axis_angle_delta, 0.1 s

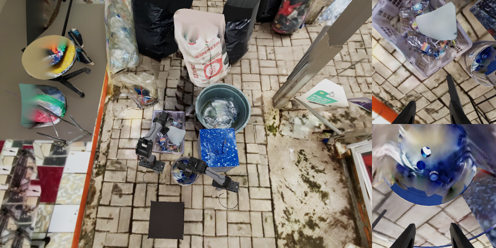R 43 1 -220, 2 1 -100, 86 -52 2, 47. L 281 286 78, 9 -1 -100, -47 -88 -4, 45. Camera -233 -45 1748, 35 9 -93, 26 -97 0

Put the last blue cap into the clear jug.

right position: 0.8 -2.4 6.8; rotation: -0.52 0.85 -0.01 1.4; gripper: 4.7
left position: 0.0 0.0 0.0; gripper: 4.6
